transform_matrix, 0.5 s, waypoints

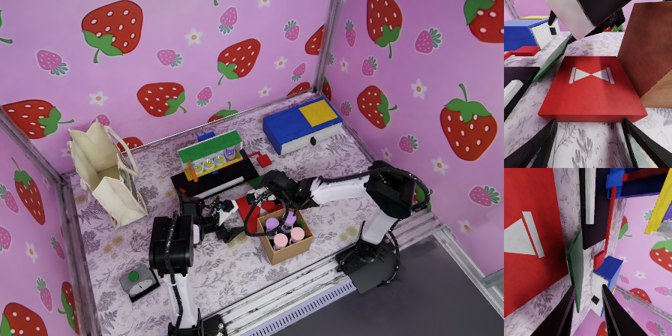R 343 -125 92, 77 -5 -63, 64 2 77, 35. L 296 28 22, 0 -93 -38, -100 0 1, 89. Camera -185 196 1096, 50 -24 -83, -43 -90 -1
right matrix: 0.028 0.636 0.771 0.343 0.999 0.015 -0.049 -0.125 -0.043 0.772 -0.635 0.092; gripper: 0.035
left matrix: 0.004 -1.000 -0.005 0.296 -0.376 0.003 -0.927 0.028 0.927 0.005 -0.376 0.022; gripper: 0.089

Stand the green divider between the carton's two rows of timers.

right matrix: -0.013 0.709 0.705 0.331 1.000 0.000 0.018 -0.126 0.013 0.706 -0.709 0.076; gripper: 0.034
left matrix: 0.004 -1.000 -0.005 0.296 -0.376 0.003 -0.927 0.028 0.926 0.005 -0.376 0.022; gripper: 0.090
